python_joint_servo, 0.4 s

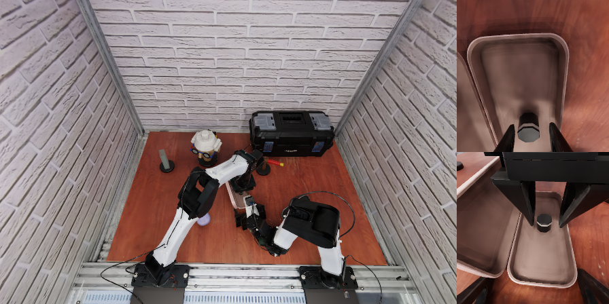R joints 62 117 28 58 36 20, 270 -14 12, 84 33 -42, 36 -93 0, 90. L joints -41 136 114 -66 0 -56, 348 -1 28, 1 -1 -100, 24 -97 1, 36. Camera -116 73 900, 62 -1 -78, 1 -100 2
right.servo_j([1.080, 2.040, 0.487, 1.010, 0.626, 0.341])
right.gripper.move(0.090)
left.servo_j([-0.717, 2.382, 1.982, -1.159, -0.004, -0.969])
left.gripper.move(0.036)

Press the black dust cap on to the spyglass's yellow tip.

right.servo_j([1.080, 2.040, 0.487, 1.012, 0.626, 0.341])
left.servo_j([-0.717, 2.383, 1.961, -1.144, -0.004, -0.971])
